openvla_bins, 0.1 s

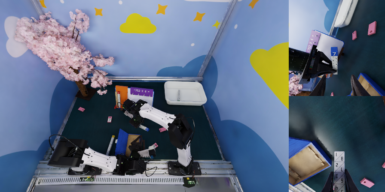R -50 195 854, -8 56 82, 62 -62 48, 16. L -17 268 758, 33 -61 72, 33 79 52, 42. Camera 894, 1 -63 -78

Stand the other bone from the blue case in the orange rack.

128 128 128 128 128 128 0 128 128 128 128 128 128 113
